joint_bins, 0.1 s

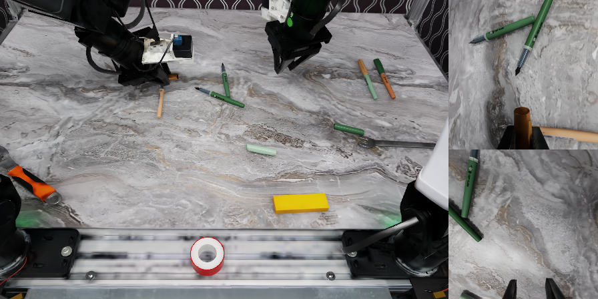R joints 26 103 81 -55 1 2, 342 -137 99, 20 9 -98, 40 -92 0, 25. L joints -21 97 56 -16 20 69, 348 104 62, 34 -49 -81, -92 2 -40, 14. Camera -195 -3 489, 64 -3 -77, -1 -100 3

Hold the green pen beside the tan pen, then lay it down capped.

140 135 136 127 129 132 73 138 132 124 146 133 145 0
